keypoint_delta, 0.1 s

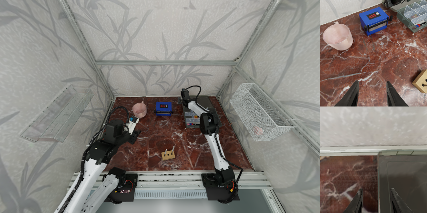R 212 764 715, 0 65 76, 100 1 0, 37. L -147 573 283, 39 64 66, 86 1 -51, 39. Camera 798, -1 77 63, 100 1 0

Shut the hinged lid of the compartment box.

R502506497503504498494504499 L500500500504500498496500503
